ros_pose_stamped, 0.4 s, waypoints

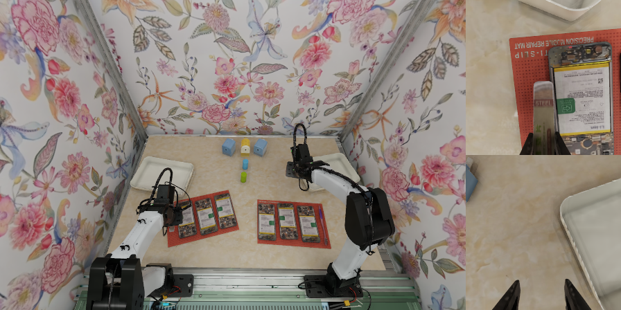R 450 -226 103, 58 -10 -81, -16 -99 1, 38. L 234 313 53, 30 8 -95, 18 -98 -2, 18. Camera -113 67 913, 63 -1 -78, 0 -100 1
right_pose: {position: {x: 0.4501, y: -0.2259, z: 0.1032}, orientation: {x: 0.949, y: -0.074, z: 0.307, w: 0.029}}
right_gripper: {position: 0.0375}
left_pose: {position: {x: 0.2341, y: 0.3133, z: 0.0532}, orientation: {x: -0.984, y: -0.086, z: -0.156, w: 0.025}}
left_gripper: {position: 0.0184}

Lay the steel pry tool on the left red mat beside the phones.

right_pose: {position: {x: 0.4505, y: -0.2257, z: 0.1038}, orientation: {x: 0.949, y: -0.077, z: 0.305, w: 0.029}}
right_gripper: {position: 0.0382}
left_pose: {position: {x: 0.2421, y: 0.3253, z: 0.0392}, orientation: {x: -0.947, y: -0.116, z: -0.298, w: 0.035}}
left_gripper: {position: 0.0042}
